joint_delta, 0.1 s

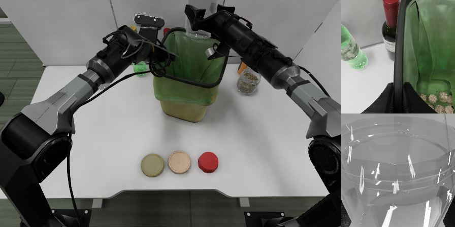R joints 20 106 -90 -58 -17 -110, 531 -78 387, 84 54 -5, -51 82 27, 83. L joints -33 112 -109 17 50 -24, 483 53 264, 64 -17 -75, -27 -96 -1, 9. Camera 0 -3 722, 50 2 -86, 1 -100 -1

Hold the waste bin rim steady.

R498501501504492465459 L500500500500500500495
